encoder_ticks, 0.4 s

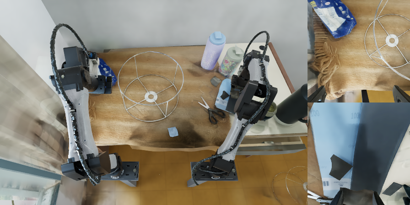R joints -22 127 111 -74 0 -5, 401 -391 73, -1 0 -100, -30 -95 0, 41. L joints 12 77 99 -83 7 12, 278 270 311, 49 -2 -87, -3 -100 0, 93. Camera -127 36 914, 48 2 -88, 1 -100 -2
1798,3498,3311,1209,2048,1997,41,2189,2921,3171,1099,2127,2184,93

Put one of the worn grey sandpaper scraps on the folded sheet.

1782,3514,3279,1251,2052,1989,38,2189,2921,3171,1099,2127,2184,93
